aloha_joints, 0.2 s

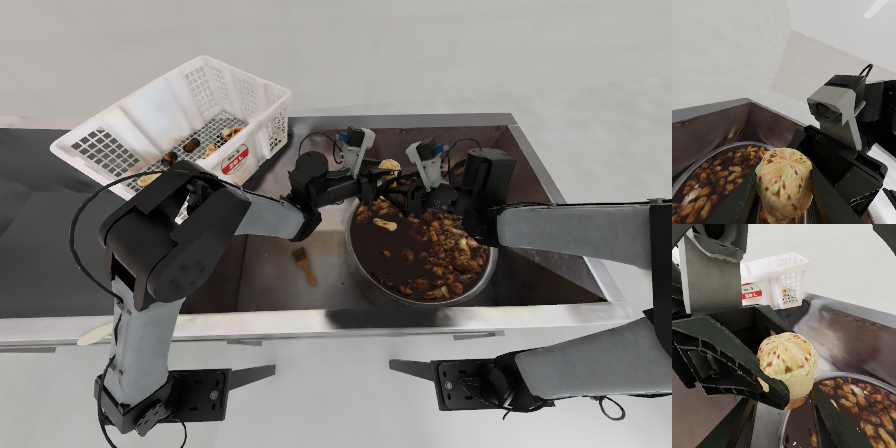R joints 5 99 39 29 -46 -10, 388 -143 115, 53 77 -36, 76 -62 -20, 55. L joints -38 134 73 64 33 -24, 403 -137 150, 31 -95 5, -88 -27 39, 39. Camera 59 -2 564, 47 -3 -88, -3 -100 1
[-0.666, 2.332, 1.266, 1.125, 0.583, -0.426, 0.42, 0.095, 1.725, 0.682, 0.509, -0.796, -0.181, 0.60]

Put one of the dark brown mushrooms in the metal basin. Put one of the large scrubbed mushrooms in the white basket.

[-0.667, 2.328, 1.268, 1.120, 0.587, -0.426, 0.41, 0.050, 1.659, 0.652, 0.443, -0.831, -0.215, 0.60]
